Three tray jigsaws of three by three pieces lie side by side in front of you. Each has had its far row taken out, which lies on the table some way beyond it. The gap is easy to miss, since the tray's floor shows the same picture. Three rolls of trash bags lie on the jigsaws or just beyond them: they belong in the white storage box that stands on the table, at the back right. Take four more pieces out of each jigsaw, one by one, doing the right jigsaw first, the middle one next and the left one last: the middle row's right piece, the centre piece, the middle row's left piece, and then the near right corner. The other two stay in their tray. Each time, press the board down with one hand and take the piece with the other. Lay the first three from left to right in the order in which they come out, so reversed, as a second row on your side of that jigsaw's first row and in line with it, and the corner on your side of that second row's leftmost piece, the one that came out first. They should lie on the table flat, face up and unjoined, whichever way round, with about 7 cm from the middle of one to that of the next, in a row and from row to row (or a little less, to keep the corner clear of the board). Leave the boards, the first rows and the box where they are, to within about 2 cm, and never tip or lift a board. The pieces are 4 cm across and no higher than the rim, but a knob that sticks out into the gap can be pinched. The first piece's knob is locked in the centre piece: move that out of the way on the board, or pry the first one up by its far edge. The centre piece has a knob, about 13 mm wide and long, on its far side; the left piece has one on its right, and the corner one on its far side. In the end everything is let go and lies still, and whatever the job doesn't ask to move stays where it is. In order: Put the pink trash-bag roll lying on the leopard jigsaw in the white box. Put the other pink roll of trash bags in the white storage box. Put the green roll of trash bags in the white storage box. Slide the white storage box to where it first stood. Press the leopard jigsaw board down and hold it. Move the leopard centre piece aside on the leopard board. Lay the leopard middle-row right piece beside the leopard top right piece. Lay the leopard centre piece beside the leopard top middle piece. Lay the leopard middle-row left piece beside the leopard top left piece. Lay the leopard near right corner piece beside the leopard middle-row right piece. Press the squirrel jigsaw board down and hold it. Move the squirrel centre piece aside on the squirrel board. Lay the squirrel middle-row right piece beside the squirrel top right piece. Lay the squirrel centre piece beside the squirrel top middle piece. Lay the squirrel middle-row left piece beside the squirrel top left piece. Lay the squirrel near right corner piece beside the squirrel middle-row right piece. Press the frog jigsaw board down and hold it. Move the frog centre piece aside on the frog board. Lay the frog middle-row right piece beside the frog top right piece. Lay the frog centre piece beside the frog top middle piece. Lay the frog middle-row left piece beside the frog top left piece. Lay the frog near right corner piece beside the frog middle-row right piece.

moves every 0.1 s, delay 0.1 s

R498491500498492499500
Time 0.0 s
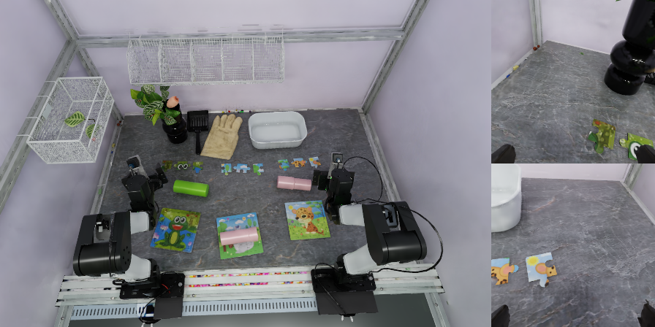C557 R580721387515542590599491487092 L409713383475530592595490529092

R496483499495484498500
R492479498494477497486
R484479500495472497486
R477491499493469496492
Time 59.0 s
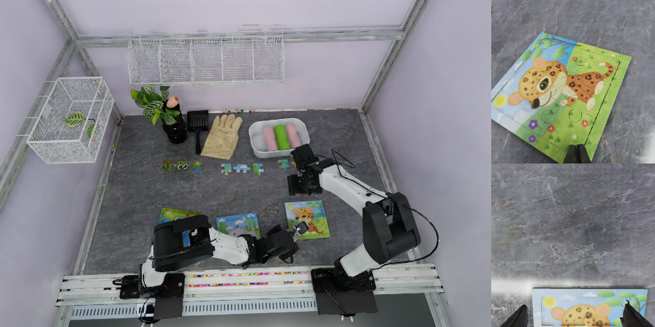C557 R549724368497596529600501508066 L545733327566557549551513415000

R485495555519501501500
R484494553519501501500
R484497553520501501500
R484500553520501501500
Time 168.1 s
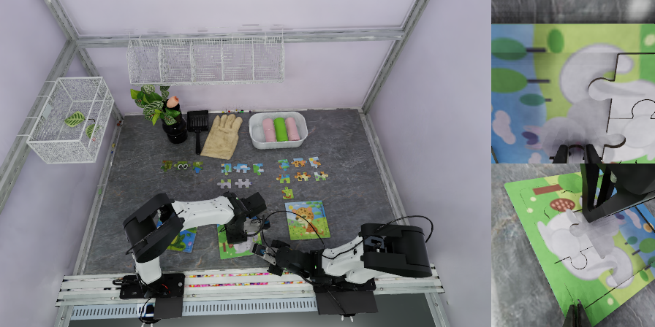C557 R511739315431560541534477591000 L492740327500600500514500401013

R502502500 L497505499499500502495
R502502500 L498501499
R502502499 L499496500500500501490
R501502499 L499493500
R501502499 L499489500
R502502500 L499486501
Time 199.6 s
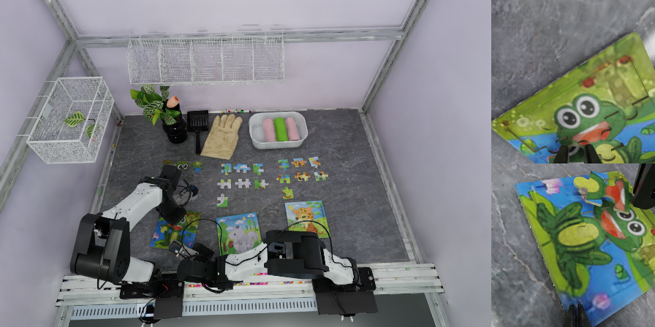C557 R449739315442560555555479581000 L438734341500600502570501429012

R501503499 L491505487498530501490
R501503499 L492505488498530501490
R502503500 L491506487497530501490
R502503500 L491506487497530501490
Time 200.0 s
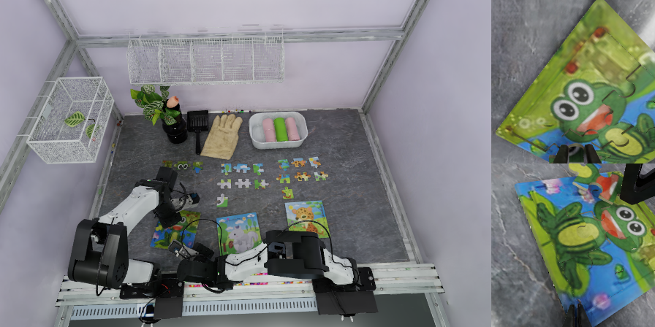C557 R449739315442560555555479581000 L436734340500600502548502412012

R502503500 L490506486497530501490
R501503499 L490505485497530501490
R501503499 L490507485497530501490
R501503499 L491510485497531501490
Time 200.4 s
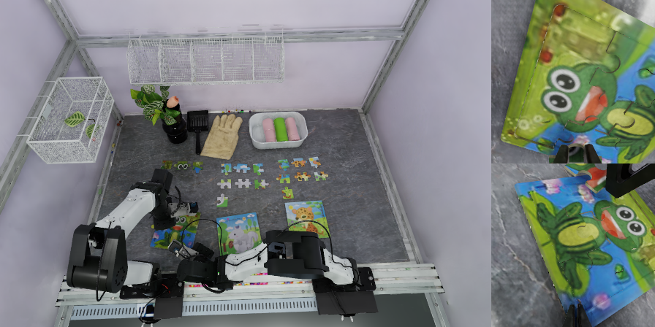C557 R449739315442560555555479581000 L433734337500600502521502402012

R502502500 L493515484497531501490
R502503500 L494517486498530501490
R502503500 L496516491499522500490
R501503499 L498514496500514500490
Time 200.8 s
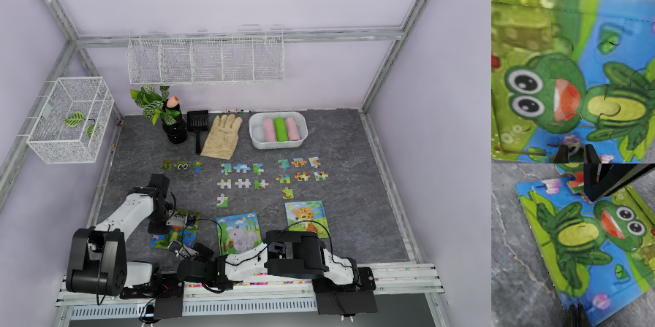C557 R449739315442560555555479581000 L431737333500600500493500400012

R501503499 L499510498500507500490
R501503499 L499508498499503500490
R502503500 L499503496498501500514
R502503500 L499499495498501500512
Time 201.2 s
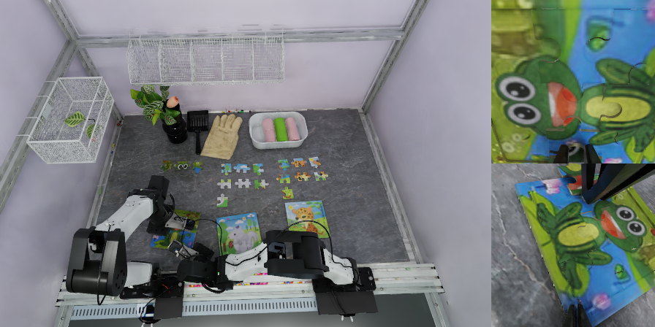C557 R449739315442560555555479581000 L430738334500600502485502401012

R501503499 L499494495498500500509
R501502499 L499489495
R502503500 L511486498500500500500
R502503500 L520487499501500499500
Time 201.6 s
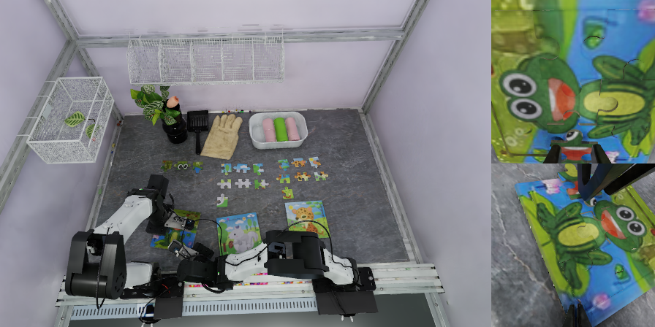C557 R449739315442560555555479581000 L430735334500600503484503401023

R501503499 L522491497501499499500
R501503499 L520497497501497499500
R502503499 L517501498501496499500
R502503500 L516503500502496499500
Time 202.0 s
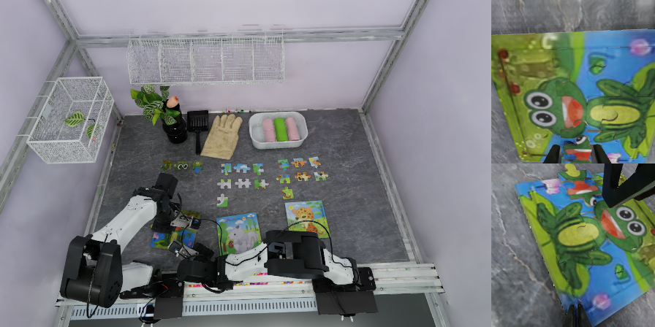C557 R449739315442560555555479581000 L437732334501600506481506402023

R502503500 L513503501502496499500
R502503500 L508506502502496499500
R501502499 L503509501501496499500
R501503499 L501512500500497500500
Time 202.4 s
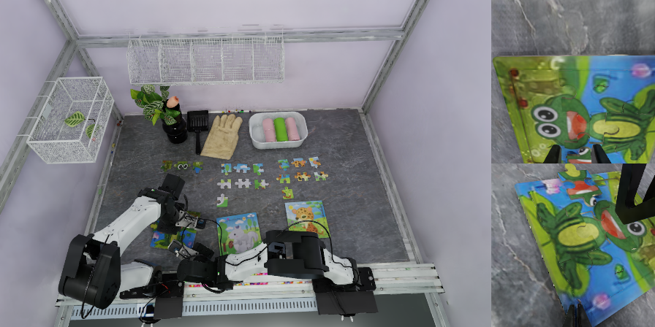C557 R449739315442560555555479581000 L441732335502600508482508402023

R501503499 L500513498
R502502500 L500514497
R502503500 L500515497
R502503500 L499514496
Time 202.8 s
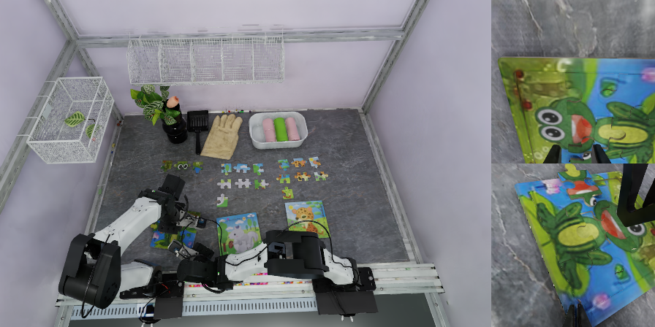C557 R449739315442560555555479581000 L441733335502600509483510402023

R501503499 L499512496
R501502499 L499509496
R501503499 L499509496
R502503500 L499509495
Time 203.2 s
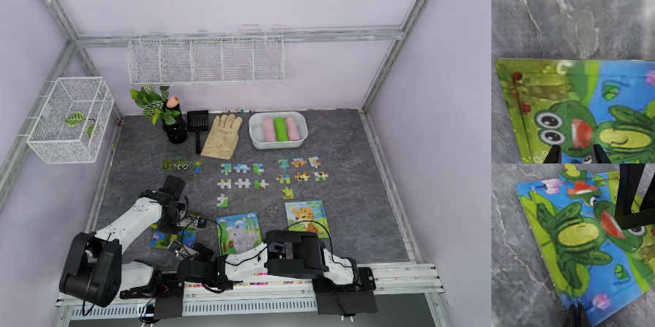C557 R449739315442560555555479581000 L441734336502600510483510402023

R502502500 L499509495
R501503499 L499507496
R502503499 L500504498
R501503499
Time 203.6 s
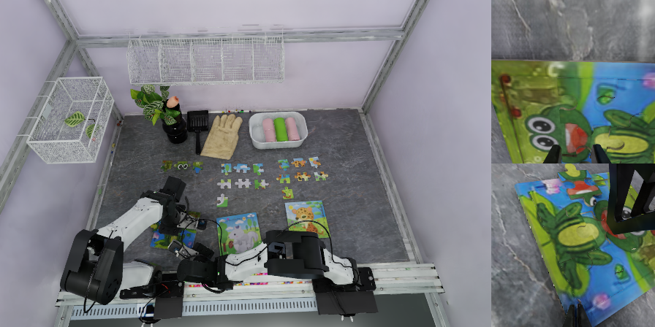C557 R449739315442560555555479581000 L441736335501600508484508402023

R502503500
R502503500
R501502499
R501502499 L498500501
R502503499 L497500502
R502503500 L496503500499500500500
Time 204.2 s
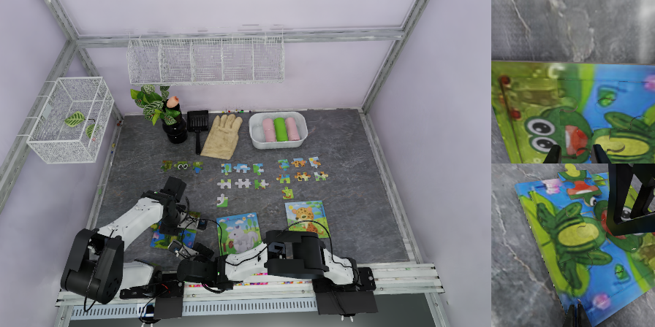C557 R449739315442560555555479581000 L441737335501600507485507401023

R502503500 L496506499497500501500
R502503500 L497508497496501501500
R501503499 L497508497495501501500
R501503499 L498504498497501501500
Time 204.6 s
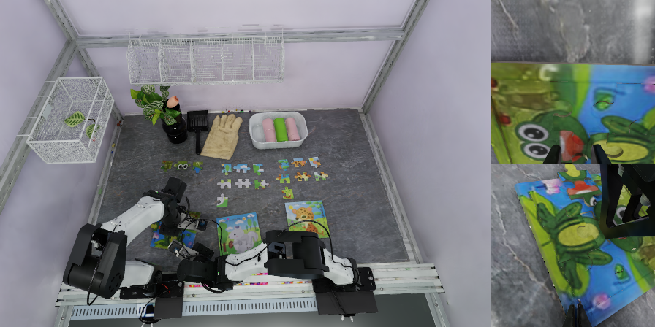C557 R449739315442560555555479581000 L440739334500600504485504401023

R502503499 L498502499
R502502500 L499502499499501500500
R502503500 L498504498497501500500
R502503500 L498505497496501501500
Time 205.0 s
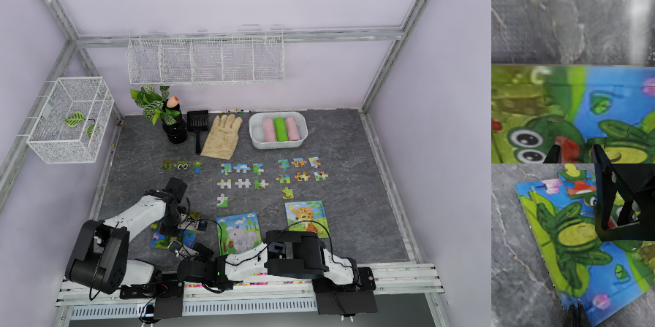C557 R449739315442560555555479581000 L440740333499600502485501401023

R501503499 L498505497496501501500
R501503499 L498504497497501500500
R501503499 L498504497
R502502500 L498504497
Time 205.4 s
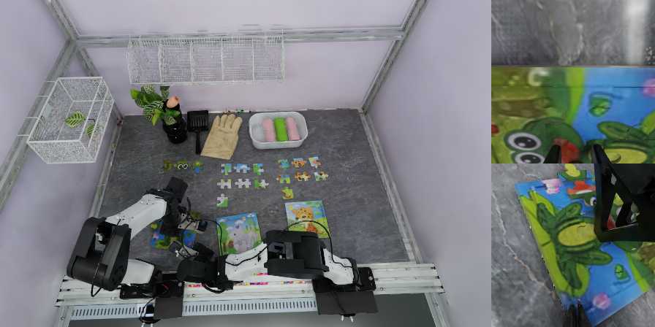C557 R449739315442560555555479581000 L440740333499600500485500401023

R501502500 L498504497
R502503500 L498504497
R501502499 L498504497
R501503499 L498504497498501500484
R501502499 L498504497498501500484
R501502499 L498504496497501500493
R502503500 L498504496
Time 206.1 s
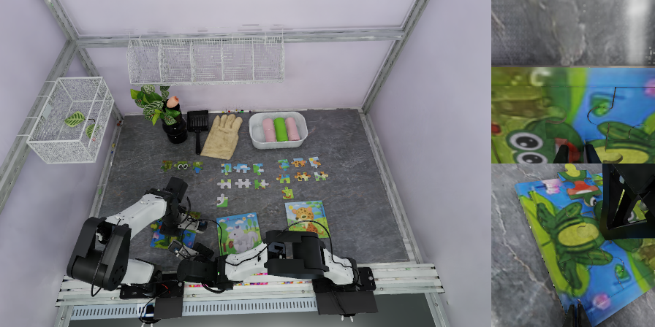C557 R449739315442560555555479581000 L440740333499600500485500401012

R501502500 L498504495
R501502499 L498504496
R501502499 L498500496499500500490
R501502500 L498496498
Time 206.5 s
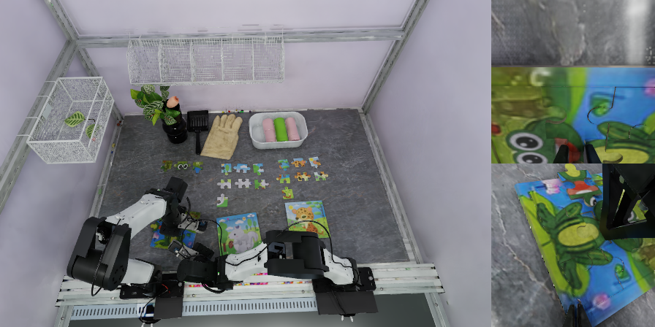C557 R449739315442560555555479581000 L440740333499600500485500401012

R502502500 L498493497
R501502499 L498489497
R501502499 L498486497
R501502500 L499483499
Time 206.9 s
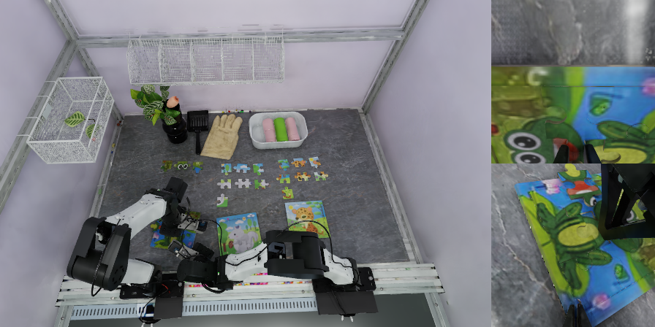C557 R449739315442560555555479581000 L440740333499600500485500401012

R501502500 L499484499
R501502500 L499487499
R501502499 L499490499
R501502499 L500490502
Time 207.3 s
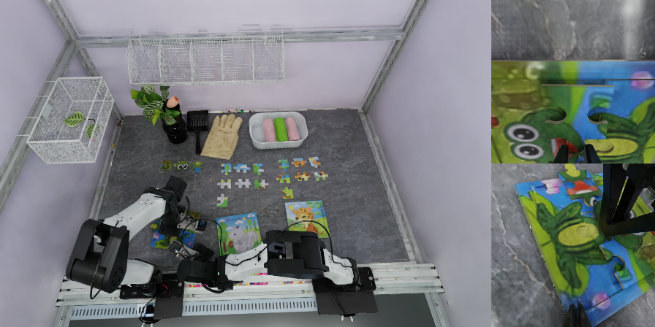C557 R449739315442560555555479581000 L440738332499600498485498401012

R501502499 L501490503
R502502500 L501492504503501499490
R501502500 L501495502
R502502500
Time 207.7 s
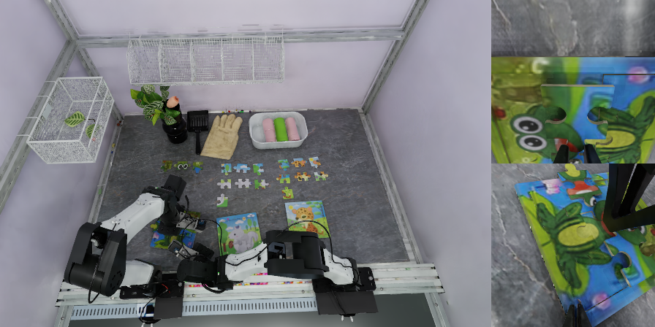C557 R449739315442560555555479581000 L440736333499600500484499401012

R502502500
R502502500
R501502499
R501502499
R501502499 L497497508
R502502500 L493494514500499500490
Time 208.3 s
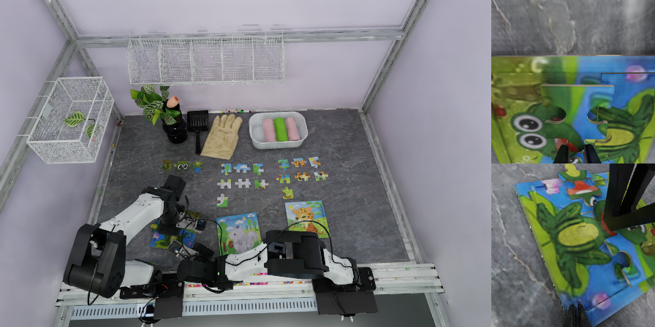C557 R449739315442560555555479581000 L440736333499600500484500401012

R502502500 L486494526500498500490
R502502500 L482498532499498500490
R501502499 L479502534498498500490
R501502499 L479503535
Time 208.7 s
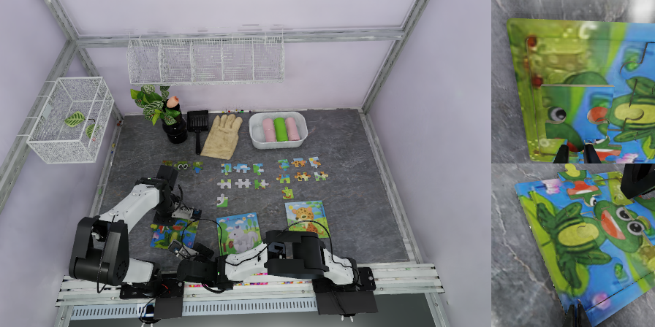C557 R449739315442560555555479581000 L435733342499600501489501401012

R502502500 L480504537498500500490
R502502500 L481504538499500500490
R501502500 L481504537499499500490
R501502499 L480504536
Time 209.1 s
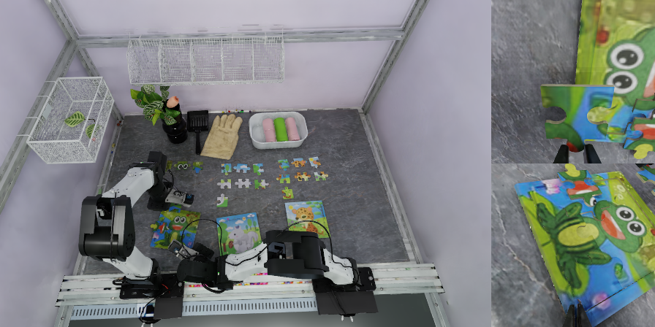C557 R449739315442560555555479581000 L426733356499600501492501400012

R501502499 L479505535498499500490
R502502500 L479506534497499500490
R502502500 L479507533496498500490
R502502500 L480507532496498499490
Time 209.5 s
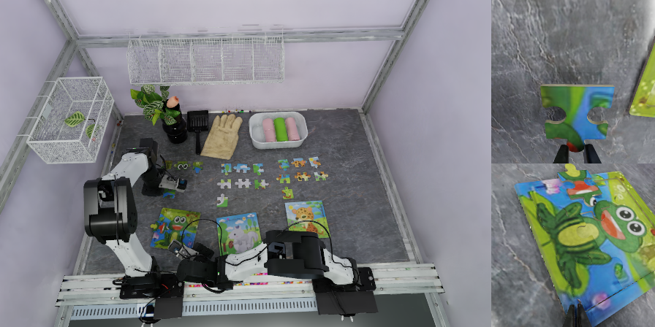C557 R449739315442560555555479581000 L419733370499600503495503400012

R502503499 L480510531496498499490
R502503499 L480513530496498499490
R501502500 L486514520496499499490
R502502500 L491518513496499499490
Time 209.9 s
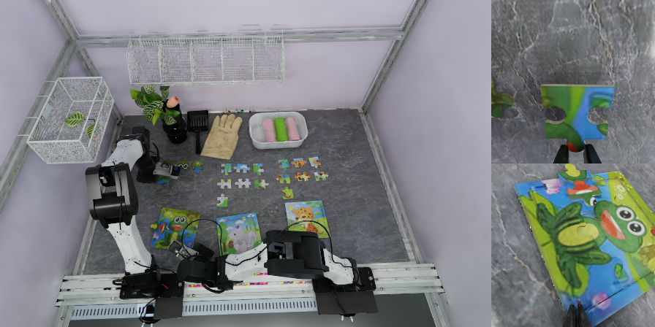C557 R449739315442560555555479581000 L412733381498600503498503400012

R502502500 L494521507495499499490
R502503499 L497522504496500499490
R501502499 L498520501496500499490
R501502499 L500515498
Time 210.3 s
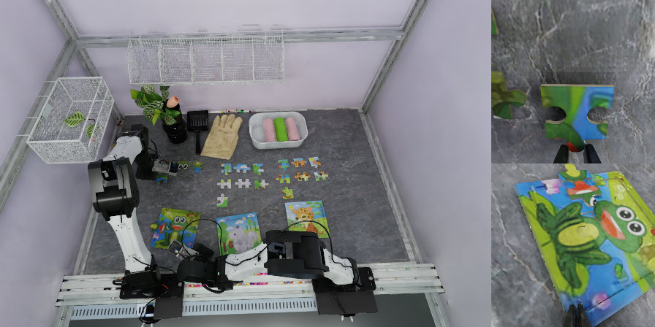C557 R449739315442560555555479581000 L409737385499600501498501400012

R502502500 L500512498
R502503500 L500508499498500499514
R501502500 L500504499498499499512
R501502499 L500497499498499499509
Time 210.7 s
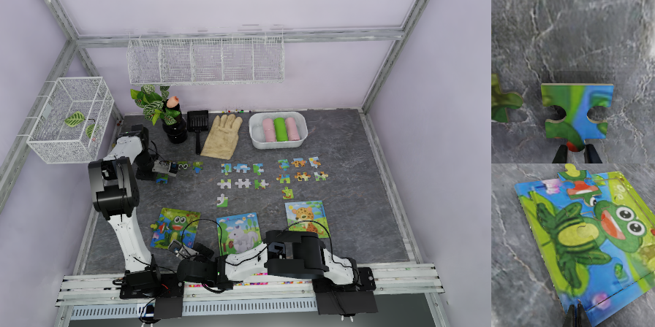C557 R449739315442560555555479581000 L409737385499600501498501400018

R501502499 L501491498
R502502500 L504487489498500499500
R502502500 L507484481
R502502500 L513486468499502499500
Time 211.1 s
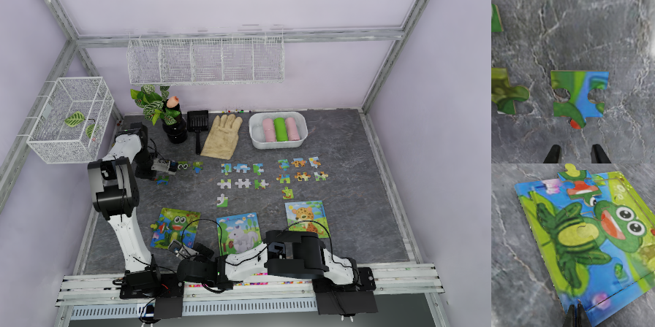C557 R449739315442560555555479581000 L409735385499600501498501400023

R501502499 L518490459500503499500
R501502499 L522497454501504499500
R501502500 L518501469502504499500
R502502500 L517502473503504500500
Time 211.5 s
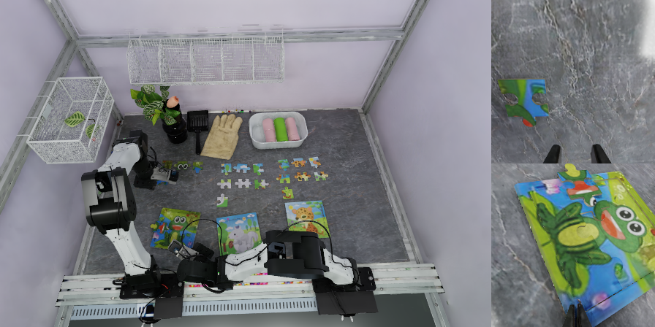C557 R449739315442560555555479581000 L413731371499600499496499400023

R502502500 L517502473504503500500
R502502499 L520502464503503499500
R501502499 L515501473503502499500
R502502499 L516501474504502499500
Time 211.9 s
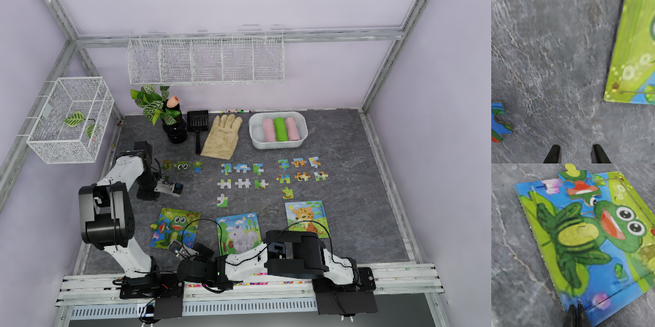C557 R449739315442560555555479581000 L419731360499600501492501400023

R502502500 L517503471503502499500
R502502500 L520504462502503499500
R502502500 L517502471
R502502499 L516503473502501499500
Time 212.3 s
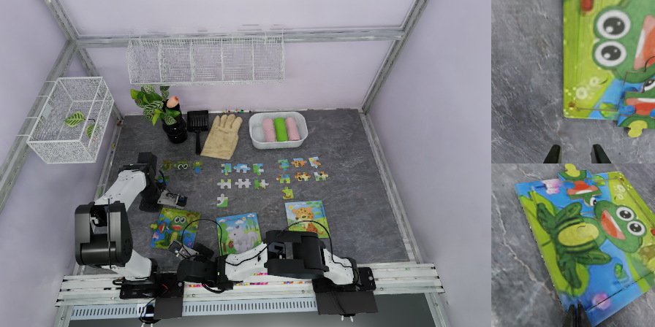C557 R449739315442560555555479581000 L424730350499600504487503401023

R501502499 L515505473502500499500
R502503500 L514506471
R502502500 L512505477501500499500
R502502500 L509508483
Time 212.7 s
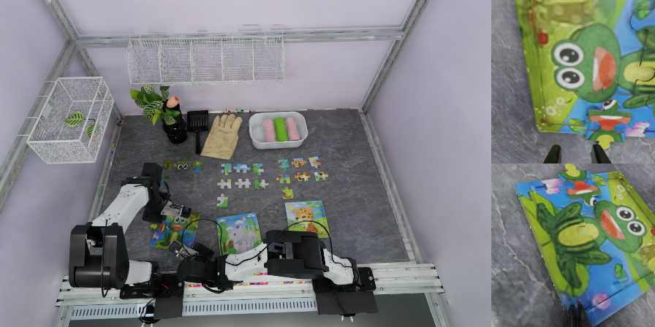C557 R449739315442560555555479581000 L428730342499600506484506401023

R502502499 L507511485
R502502499 L506513486
R502502500 L505509492
R502502500 L504510496
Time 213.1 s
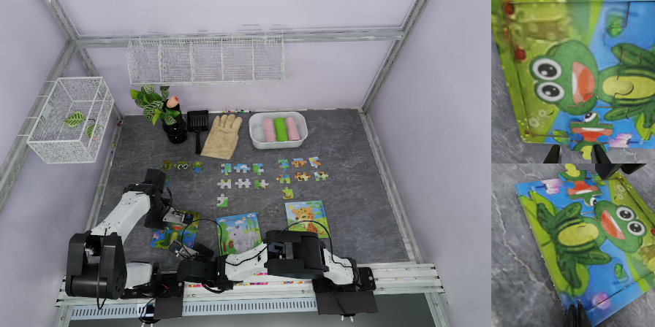C557 R449739315442560555555479581000 L430732337500600506484506401023

R502502500 L503511499
R501502499 L502513498
R501502499 L502512498
R501502500 L502513498
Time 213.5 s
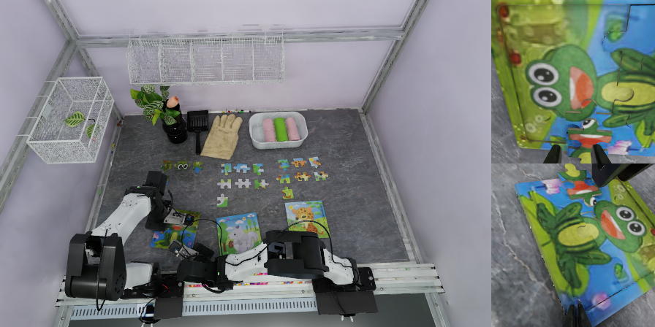C557 R449739315442560555555479581000 L430733337500600507485507401023

R502502500 L502513498
R502502500 L502512497
R501502499 L502510497
R502502500 L502508497
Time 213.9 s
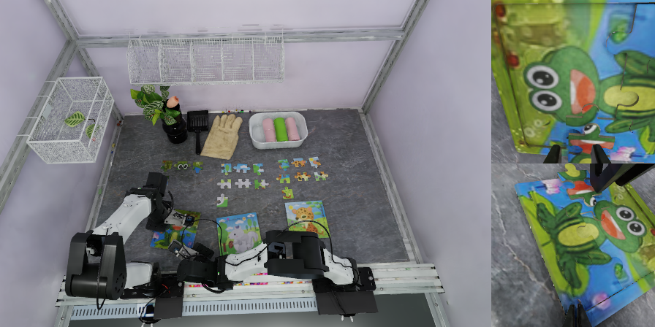C557 R449739315442560555555479581000 L430735337500600508485508401023

R501502499 L502508497
R502502500 L501507497
R502502500 L501504498
R502502500
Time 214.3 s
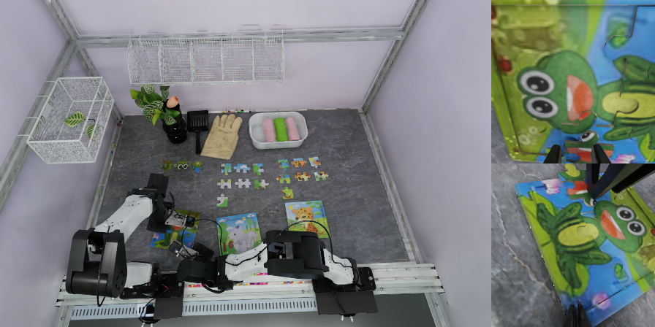C557 R449739315442560555555479581000 L430737337500600506485506401023

R501502499
R501502499
R502502499
R502502500 L499500498500503500500
R502502500 L498500497500505500500
R502502500 L498502495498505500500
